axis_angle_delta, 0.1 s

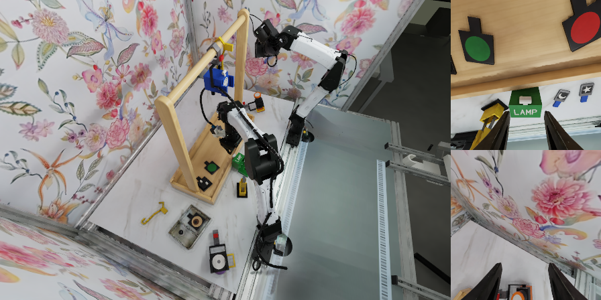R 290 -462 350, 37 -75 -54, -88 -47 5, 59. L 266 14 123, -6 2 -100, -22 -98 0, 45. Camera 92 508 883, 22 -52 -83, -92 -38 -1

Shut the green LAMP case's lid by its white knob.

right position: -1.3 -0.6 -4.3; rotation: 0.42 0.87 -0.26 10.6; gripper: 6.4
left gripper: 4.4
